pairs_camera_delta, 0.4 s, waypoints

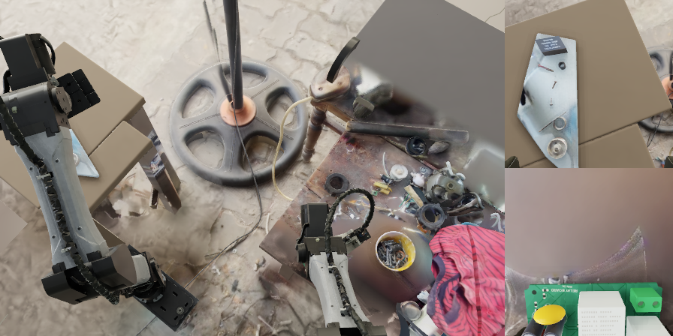R 165 210 1045, 22 23 95, 45 84 -31, 80. L -355 -120 822, -30 -16 94, 84 -51 18, 93. Camera 1067, 0 -34 -94

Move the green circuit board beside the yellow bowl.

R: position x=+25 y=+3 z=-31 rotation rx=-0.1 ry=+0.0 rz=+0.0 grip=-19 | L: position x=+0 y=+0 z=+0 rotation rx=+0.1 ry=+0.0 rz=+0.0
